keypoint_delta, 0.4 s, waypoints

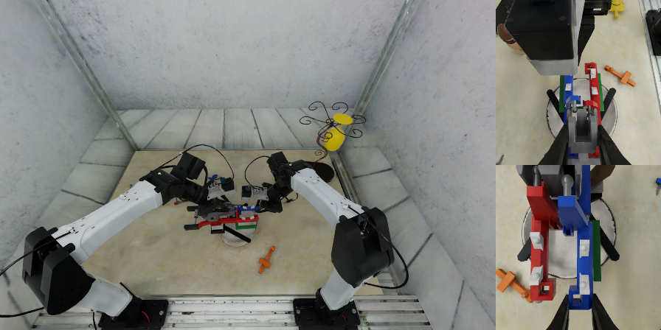R 44 646 356, -49 87 -3, -6 0 100, 22. L -72 585 330, 71 70 5, 8 -1 -100, 24. Camera 792, 0 75 66, 100 0 0

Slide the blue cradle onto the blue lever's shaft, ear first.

R492501503496496501495497492 L500500500498500524502500476
